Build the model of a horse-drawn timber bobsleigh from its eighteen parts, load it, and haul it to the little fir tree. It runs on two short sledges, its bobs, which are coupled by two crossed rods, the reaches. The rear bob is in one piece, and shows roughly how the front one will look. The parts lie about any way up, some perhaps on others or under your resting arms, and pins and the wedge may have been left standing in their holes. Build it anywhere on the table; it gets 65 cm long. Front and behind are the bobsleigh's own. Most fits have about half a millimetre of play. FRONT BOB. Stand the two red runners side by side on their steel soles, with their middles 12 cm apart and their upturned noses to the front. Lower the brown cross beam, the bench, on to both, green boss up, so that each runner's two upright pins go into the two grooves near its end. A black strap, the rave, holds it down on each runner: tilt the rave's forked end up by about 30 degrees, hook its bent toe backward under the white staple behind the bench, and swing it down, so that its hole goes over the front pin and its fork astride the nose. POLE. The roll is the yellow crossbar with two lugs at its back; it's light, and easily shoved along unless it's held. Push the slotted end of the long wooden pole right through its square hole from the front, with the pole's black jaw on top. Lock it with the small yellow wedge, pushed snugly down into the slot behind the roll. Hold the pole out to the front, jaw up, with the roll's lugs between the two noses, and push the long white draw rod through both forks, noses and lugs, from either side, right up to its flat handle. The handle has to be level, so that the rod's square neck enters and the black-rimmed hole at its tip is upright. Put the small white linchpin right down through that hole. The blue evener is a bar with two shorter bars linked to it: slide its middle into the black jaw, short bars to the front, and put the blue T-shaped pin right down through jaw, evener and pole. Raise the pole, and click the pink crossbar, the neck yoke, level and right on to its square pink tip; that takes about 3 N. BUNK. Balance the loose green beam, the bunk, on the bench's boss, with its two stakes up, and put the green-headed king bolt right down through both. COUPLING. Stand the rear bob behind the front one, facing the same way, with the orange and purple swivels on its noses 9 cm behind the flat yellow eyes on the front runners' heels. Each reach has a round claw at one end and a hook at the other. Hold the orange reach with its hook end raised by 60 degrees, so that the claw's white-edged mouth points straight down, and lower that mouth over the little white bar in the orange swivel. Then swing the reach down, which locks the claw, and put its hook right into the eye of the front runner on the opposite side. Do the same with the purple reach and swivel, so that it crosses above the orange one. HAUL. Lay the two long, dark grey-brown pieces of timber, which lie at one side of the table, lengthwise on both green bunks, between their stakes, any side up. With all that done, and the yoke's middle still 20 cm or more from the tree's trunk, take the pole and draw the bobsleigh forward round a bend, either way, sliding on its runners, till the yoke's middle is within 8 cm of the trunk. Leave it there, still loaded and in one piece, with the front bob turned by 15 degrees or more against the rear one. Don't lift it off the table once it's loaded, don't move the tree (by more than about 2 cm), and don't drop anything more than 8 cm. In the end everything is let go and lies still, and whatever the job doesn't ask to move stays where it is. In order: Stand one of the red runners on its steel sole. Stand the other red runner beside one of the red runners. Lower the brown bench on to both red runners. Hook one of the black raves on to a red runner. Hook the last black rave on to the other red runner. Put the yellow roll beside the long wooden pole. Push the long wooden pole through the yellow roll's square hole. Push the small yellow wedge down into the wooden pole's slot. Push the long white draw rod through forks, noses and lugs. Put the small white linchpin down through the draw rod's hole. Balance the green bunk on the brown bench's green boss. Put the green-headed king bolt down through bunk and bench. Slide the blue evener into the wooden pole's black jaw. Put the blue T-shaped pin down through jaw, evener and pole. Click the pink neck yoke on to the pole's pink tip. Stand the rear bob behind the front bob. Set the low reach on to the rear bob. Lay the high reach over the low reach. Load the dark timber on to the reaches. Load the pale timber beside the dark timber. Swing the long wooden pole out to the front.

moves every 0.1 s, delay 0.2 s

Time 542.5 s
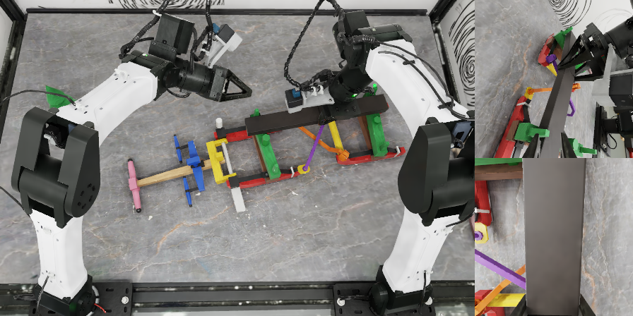C569 R548691351476597497480498598037 L508678358591542500534426442018

R500501499498500500519
hold
hold
hold
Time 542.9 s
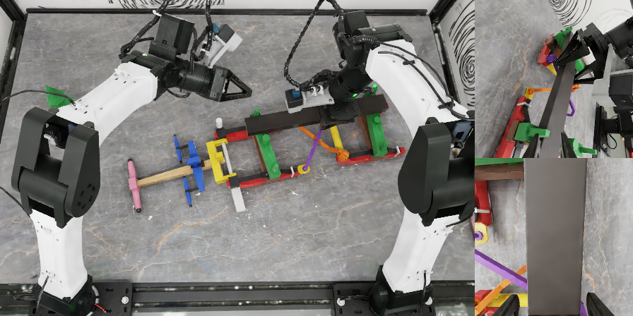C569 R548691351476597497480498598059 L508678358591542500534426442018

hold
R499498501
R501485498
R503473495500500500500
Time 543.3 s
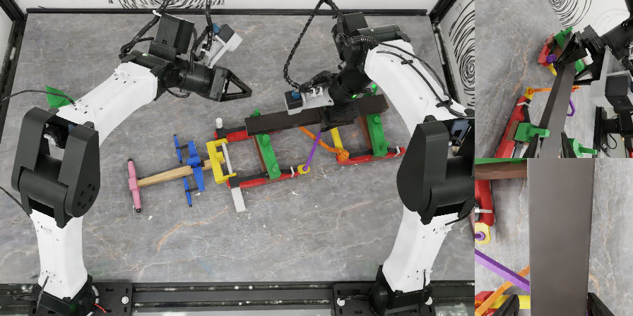C569 R548692351476597495480500598059 L508678358591542500534426442018

R505460499501501499500
R507450503502503499500
R531458505502516496500
R556473504500528493500
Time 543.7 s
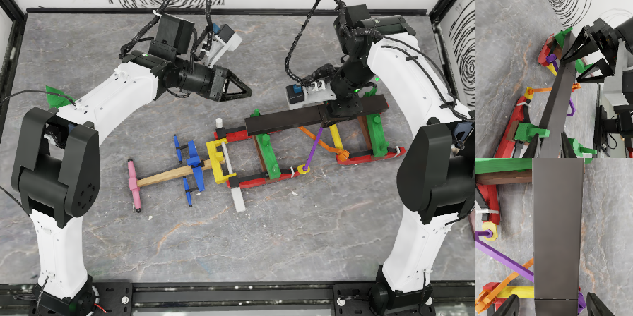C569 R548685351476597496480499598059 L508678358591542500534426442018

R583490498498541490500
R594493496500548487500
R596495490501551486500
R594496489504553485500
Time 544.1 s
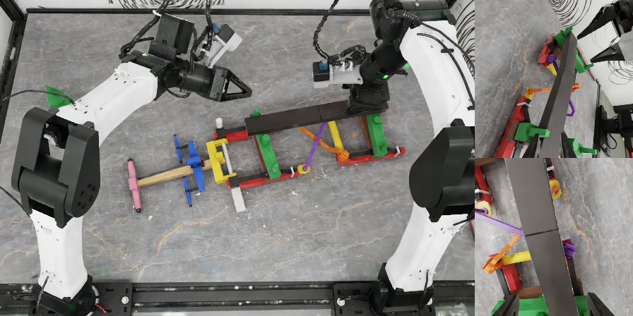C569 R565679354480598500507501600059 L508678358591542500534426442018

R592502484505553485500
R592507479505554485500
R589511473506554484500
R587513469507554483500
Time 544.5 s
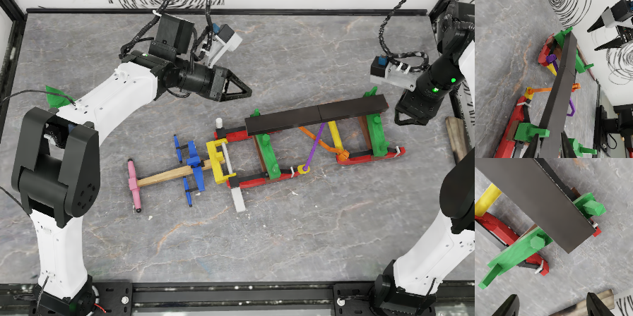C569 R594682347494600503557501582059 L508678358591542500534426442018

R580516462507552483500
R576517458507551483500
R564517459507544484500
R555516463507538484500
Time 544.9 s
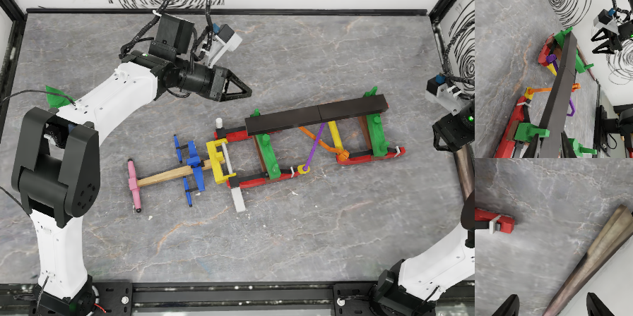C569 R619690333507600500591493541059 L508678358591542500534426442018

R537516479506525487500
R525516492505514490500
R517508502505507491500
R513503505505503493500
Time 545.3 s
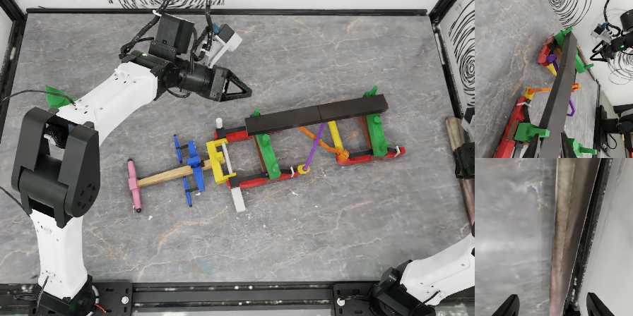C569 R631698320514599496599486507059 L508678358591542500534426442018

R510500504504502494500
R508499502502502495500
R507500500502502495500
R506500499501502496500
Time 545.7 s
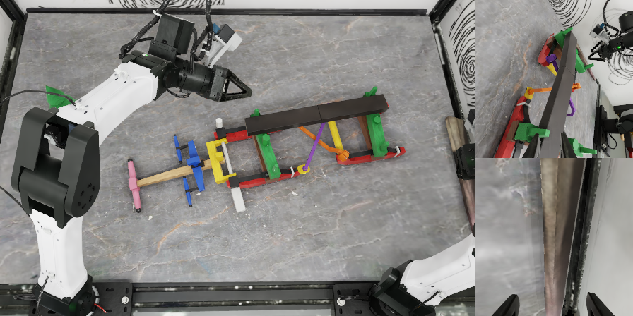C569 R633700321517599498598483504059 L508678358591542500534426442018

R505499499501501496500
R505497500501501497500
R504496501
R502496500
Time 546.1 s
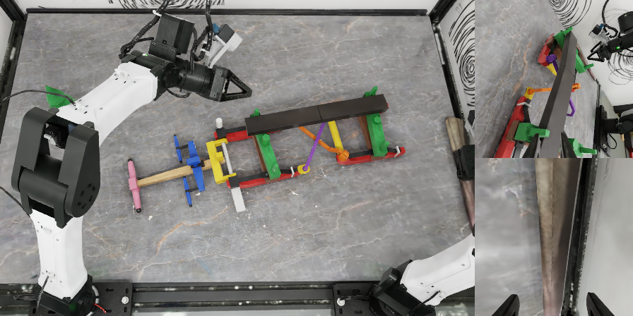C569 R634701321519598498598481503059 L508678358591542500534426442018

R501496500
R500496500
R500497500
hold
